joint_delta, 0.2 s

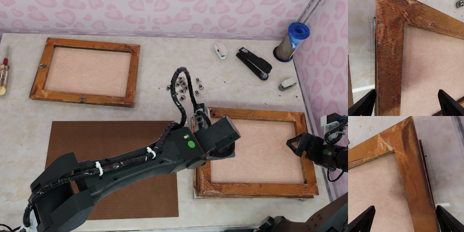R joints -48 82 53 -50 -30 -24, 245 -447 110, 47 22 -85, -26 -89 -37, 91. L joints -65 121 101 -37 -8 -66, 251 -173 124, 34 -41 -84, -1 -90 44, 91. Camera -8 11 863, 43 -10 -90, -4 -100 9

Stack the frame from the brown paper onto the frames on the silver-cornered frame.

R512498477461435509499 L488505492588523494499
